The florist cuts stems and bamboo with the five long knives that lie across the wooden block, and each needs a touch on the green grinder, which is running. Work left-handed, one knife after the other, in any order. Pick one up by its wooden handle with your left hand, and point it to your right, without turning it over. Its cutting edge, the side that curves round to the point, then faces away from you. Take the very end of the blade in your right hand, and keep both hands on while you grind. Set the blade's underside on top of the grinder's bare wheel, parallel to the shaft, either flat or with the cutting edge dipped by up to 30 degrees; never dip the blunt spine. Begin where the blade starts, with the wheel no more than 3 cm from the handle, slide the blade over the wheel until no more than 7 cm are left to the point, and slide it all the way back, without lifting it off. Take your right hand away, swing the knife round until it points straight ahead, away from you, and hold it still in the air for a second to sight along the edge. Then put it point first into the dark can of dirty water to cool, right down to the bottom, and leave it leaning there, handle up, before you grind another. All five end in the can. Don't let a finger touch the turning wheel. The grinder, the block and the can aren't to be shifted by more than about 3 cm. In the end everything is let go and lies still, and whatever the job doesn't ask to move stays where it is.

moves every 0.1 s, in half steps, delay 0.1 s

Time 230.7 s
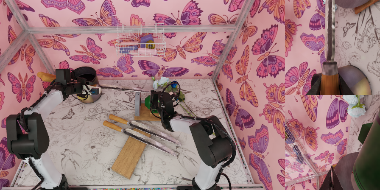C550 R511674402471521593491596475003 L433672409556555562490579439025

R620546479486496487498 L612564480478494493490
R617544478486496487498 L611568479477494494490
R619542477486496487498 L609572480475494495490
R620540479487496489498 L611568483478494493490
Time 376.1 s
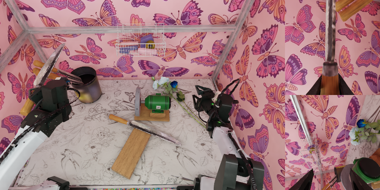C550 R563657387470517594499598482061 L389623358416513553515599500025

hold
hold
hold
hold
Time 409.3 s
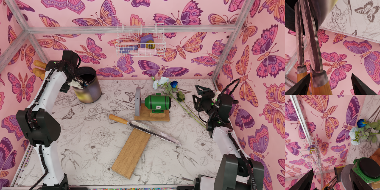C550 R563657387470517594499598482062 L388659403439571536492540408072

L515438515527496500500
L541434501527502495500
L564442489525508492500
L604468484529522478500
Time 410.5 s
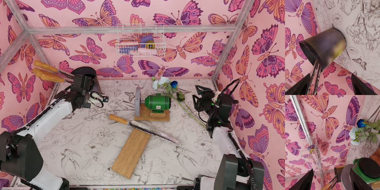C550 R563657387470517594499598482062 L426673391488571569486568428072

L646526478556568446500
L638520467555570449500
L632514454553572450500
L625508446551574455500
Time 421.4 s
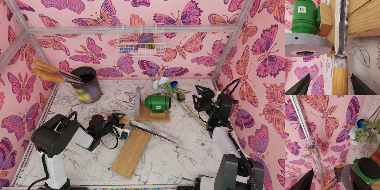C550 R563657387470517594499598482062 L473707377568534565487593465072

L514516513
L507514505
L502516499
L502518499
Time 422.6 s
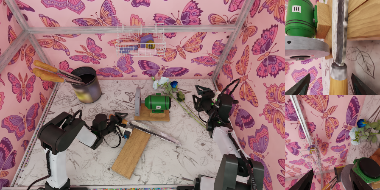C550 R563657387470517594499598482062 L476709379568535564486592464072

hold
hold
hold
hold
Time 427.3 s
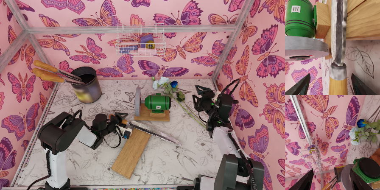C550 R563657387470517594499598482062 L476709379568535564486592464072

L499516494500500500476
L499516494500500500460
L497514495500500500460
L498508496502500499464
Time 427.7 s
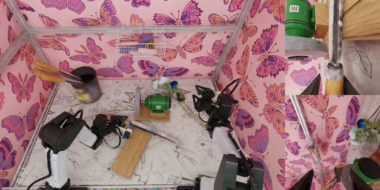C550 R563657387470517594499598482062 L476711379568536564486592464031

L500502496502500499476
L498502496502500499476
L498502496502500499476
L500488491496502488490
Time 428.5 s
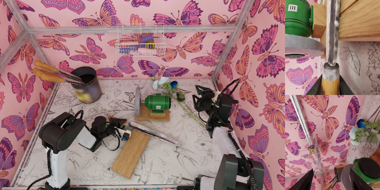C550 R563657387470517594499598482062 L474712375569537562489590458026

L489366422503530480490
L483356471512522494490
L476368515515512508490
L463390571506492515490
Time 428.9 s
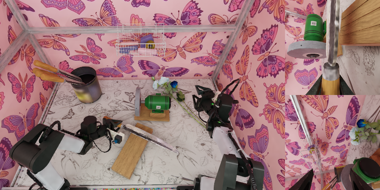C550 R563657387470517594499598482062 L470696366575534556489591460026

L453398605497478520490
L445402623486464516490
L441404630482454514490
L457398626479448507490
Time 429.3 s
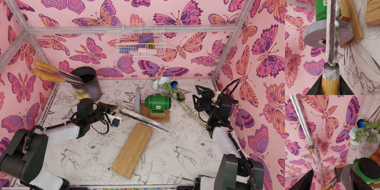C550 R563657387470517594499598482062 L464685381567540563484590459026

L474402624475442499490
L525410604480448492490
L569410586492452488490
L600428545500472487490
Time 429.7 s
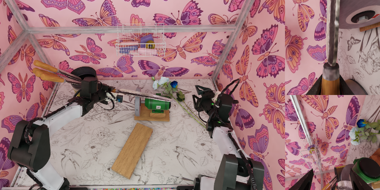C550 R563657387470517594499598482062 L461670404544550574490585449026

L606434517507488483490
L576436503511496483490
L556428505515498481490
L530416514518496479490
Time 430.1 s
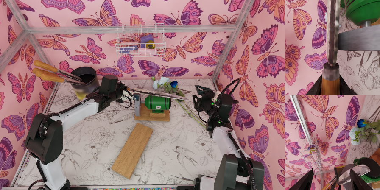C550 R563657387470517594499598482062 L478673404542554573489583445026

L518408518520494478490
L513404520520494478490
L511404521520494478490
L512406519520496478490
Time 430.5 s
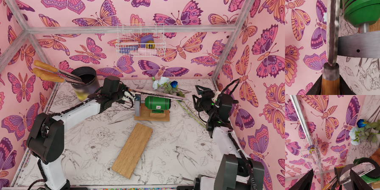C550 R563657387470517594499598482062 L479673404540555573489582444026

L514408518520496478490
L513414516518498479490
L511428512516498483490
L507446505511500487490
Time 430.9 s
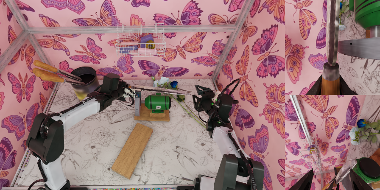C550 R563657387470517594499598482062 L480668406542550576495585448026

L504466498508500494490
L502478495
L499484494
L499486494
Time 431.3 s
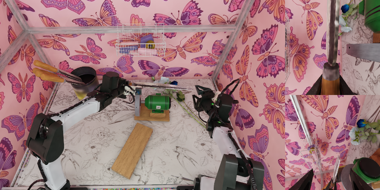C550 R563657387470517594499598482062 L481664407543545578498587450026

L498492496
hold
L499506498
L499510498
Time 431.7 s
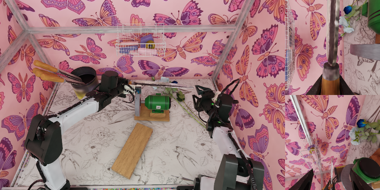C550 R563657387470517594499598482062 L481661407543543579499588452026

L499510498
L499510498
L499510498
L499510498
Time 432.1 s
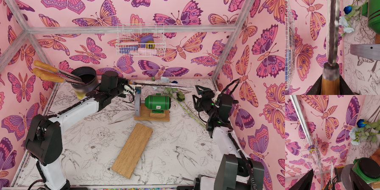C550 R563657387470517594499598482062 L481661407543543579499588452026

L499510498
L499510498
L499510498
L500508500
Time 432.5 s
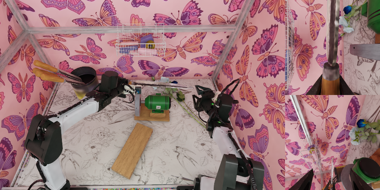C550 R563657387470517594499598482062 L481661407543544579499588452026

L500504500
hold
hold
hold
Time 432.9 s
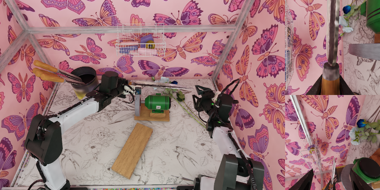C550 R563657387470517594499598482062 L481662407543544579499588452026

hold
hold
hold
hold
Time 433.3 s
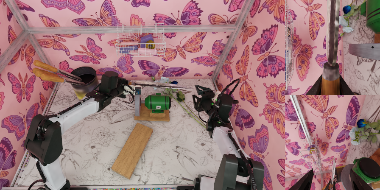C550 R563657387470517594499598482062 L481662407543544579499588452026

hold
hold
hold
hold
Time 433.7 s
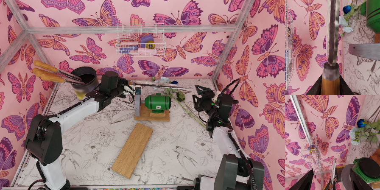C550 R563657387470517594499598482062 L481662407543544579499588452026

hold
hold
hold
hold
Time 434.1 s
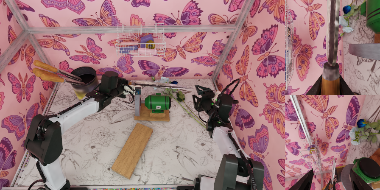C550 R563657387470517594499598482062 L481662407543544579499588452026

hold
hold
hold
hold
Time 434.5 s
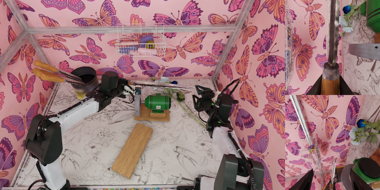C550 R563657387470517594499598482062 L481662407543544579498588452026

hold
hold
hold
hold
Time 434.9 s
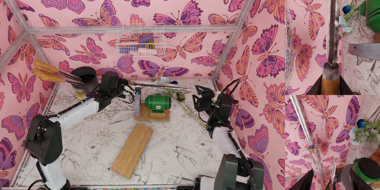C550 R563657387470517594499598482062 L481662407543544579498587452026

hold
hold
hold
hold
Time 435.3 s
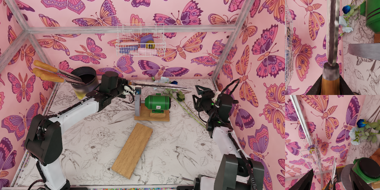C550 R563657387470517594499598482062 L481662407543544579498587452026

hold
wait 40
R495506507500502500500
R489512517503504501500
R483518536504506503500
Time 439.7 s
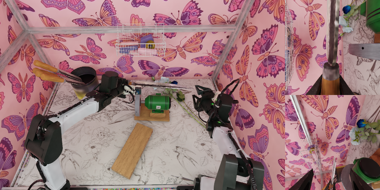C550 R563657387470517594499598482062 L481662407543544579498588452026

R483522554502508504500
R487516554502508504500
R494498550505506502500
R501476536510506502500
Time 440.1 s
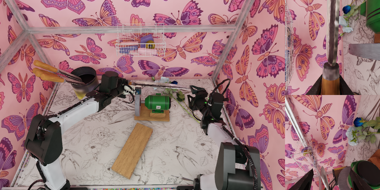C550 R559663393471520594498598479062 L481662407543544579498588452026

R504470525512504501500
R503476514510504502500
R503482510507502501500
R503486510505502502460
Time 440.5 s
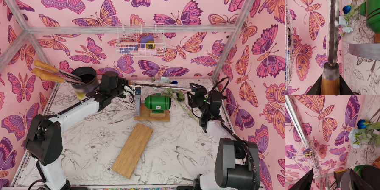C550 R559662396472517595498598482062 L481662407543544579498588452026

R500488509503502501460
R500488509503502501460
R500490504503500501477
R501496502503500501490
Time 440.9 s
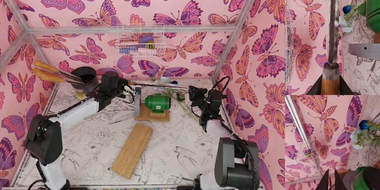C550 R559660397473516595498598483010 L481662407543544579498588452026

hold
hold
hold
R500514500498500501498 L500514500
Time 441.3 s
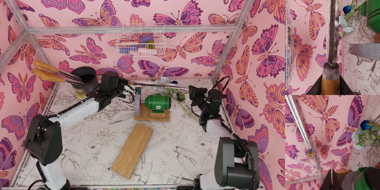C550 R559660397473515595498599484003 L481662407543544579499588452026

R501524502497498499498 L498526501499500498490
R500540504 L499546498499498498490
R501554506496496497498 L499564498498498496490
R501560502495496498498 L501570497
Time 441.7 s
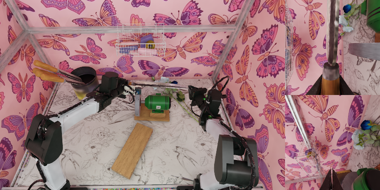C550 R559662398472514595498599485003 L480663407542544579499588452026

R503558501495498498498 L503566496496498497490
R502536495 L503542496
R502518495 L504524498
R503510492 L503514496
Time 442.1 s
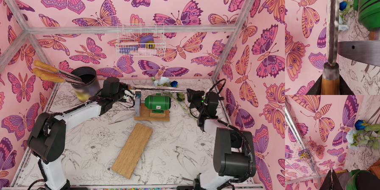C550 R559668400471516594499598483003 L480671407541545579501587450026

R503510492 L503514496
R503512492 L503516496
R503514492 L503518496
R503514492 L503516496
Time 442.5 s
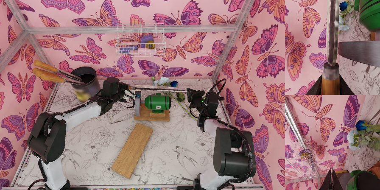C550 R559668400471515594499599484003 L480671407542544579501587451026

R502512495 L503512496
R501506497 L502506499
hold
hold
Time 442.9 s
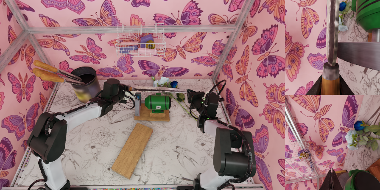C550 R559669399471516594500599483003 L481673407542544579502587450026

hold
hold
hold
hold
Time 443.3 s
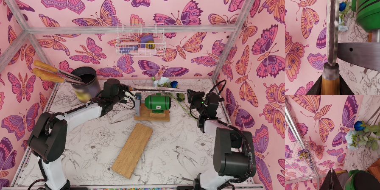C550 R559669399471516594500599483003 L481673407542544579502587450026

hold
hold
hold
hold
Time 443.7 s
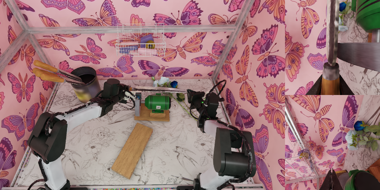C550 R559669399471516594500599483002 L481673407542544579502587450026

hold
hold
hold
hold
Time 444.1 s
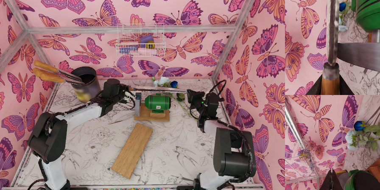C550 R559669399471516594500599483002 L481673407542544579502587450026

hold
hold
hold
hold
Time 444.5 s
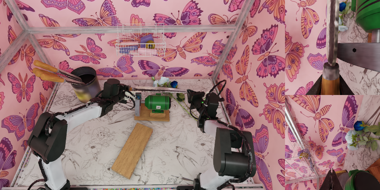C550 R559669399471516594500599483002 L481673407542544579502587450026

hold
hold
hold
hold
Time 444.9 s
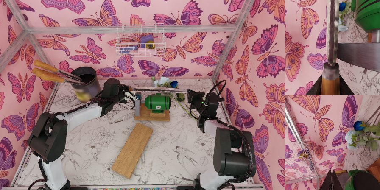C550 R559670399471516594500599483002 L481673407542545579501587450026

hold
hold
hold
hold
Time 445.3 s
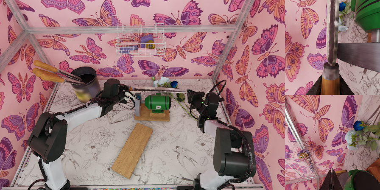C550 R559670399471517594500598483002 L481673406542545579501587450026

hold
hold
hold
hold
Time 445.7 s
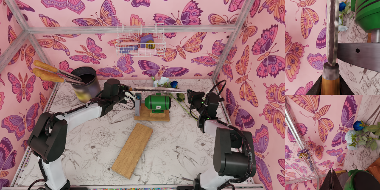C550 R559670399471517594500598482002 L481673406542545579501587450026

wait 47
R501520493491502496498 L499524498495502498490
R501540488481502494498 L497550495487502498490
R502544486478502491498 L495568491482502496490
R502546486474502489498 L494582488478502498490
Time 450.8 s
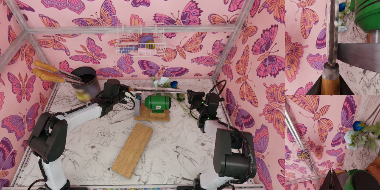C550 R559670398472519594500598481003 L481674406543545578502586449026

R494532492479502490498 L488562490483502498490
R486526494485502492498 L483550493486502498490
R466536495486502494498 L461550493487502500490
R446542496487502496498 L442550492486500503490
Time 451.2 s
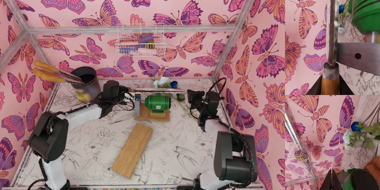C550 R559669398473522594504598479003 L481676406545544577505586448026

R419548497485502497498 L414550491486500503490
R401556495483500498498 L395552485482500505490
R387556495486500498498 L382552480480500506490
R385554496486500498498 L379552479479498507490
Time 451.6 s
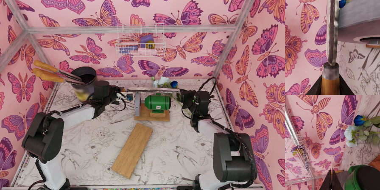C550 R547668399474522594506598479003 L469677407547542578506586450026

R385556499488500499498 L378550478479498507490
R384558502487500498498 L377550476479498507490
R384558502487500498498 L376552474476498506490
R384556502489500497498 L377552471475498504490
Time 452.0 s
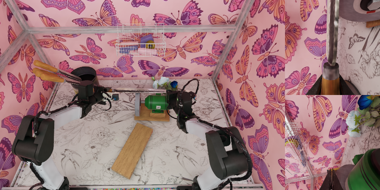C550 R529670399474522594505598479003 L451678408546543578505586449026

R388556502488500495498 L381550471475498504490
R392556500490502494498 L386548471476498501490
R407554499489502492498 L403544474476500501490
R422552498489502492498 L417540475478500500490
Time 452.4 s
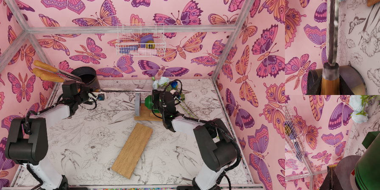C550 R511671400472521594504598479003 L432679409545544578505586449026

R447550498491502496498 L443524478478500505490
R466548500492504502498 L459510481480500508490
R495552498491504505498 L487498484481502515490
R512556496489504506498 L508492485481500516490
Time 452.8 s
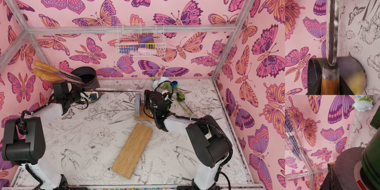C550 R502672401472521594501598479003 L424678409544546577503585448026

R546554494491502505498 L541498483482500514490
R575550493492502502498 L568504483485498510490
R603550490492500497498 L595518480485500506490
R619552486488500495498 L611532476483500502490
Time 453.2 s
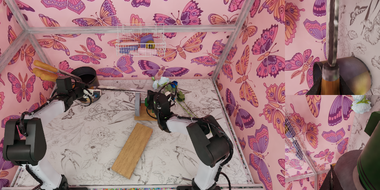C550 R508673401471518594495598479003 L430675410540548578498585448026

R622552484487500493498 L616540476482500500490
R621552482486500491498 L614546477480500501490
R620552483486500491498 L613546480482500500490
R621552482486500491498 L614546486484500499490
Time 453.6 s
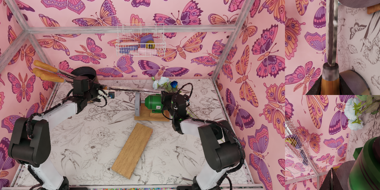C550 R525674400471518594493598479003 L446674409540548578496586449026

R621552482486500491498 L615548488484500499490
R620552480485500492498 L614548486485498501490
R612550480486500494498 L607548485483498502490
R604550480484500495498 L599550482483498502490
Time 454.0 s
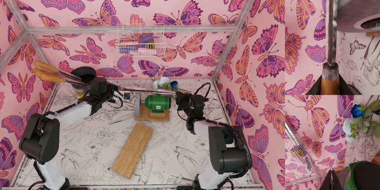C550 R547674399471518594494598479003 L468675408542547578496586450026

R578550482485500497498 L572550483481498503490
R554548483485500497498 L548550484482498505490
R528534488489500497498 L523536488486496503490
R515520494495502496498 L511522490489496501490
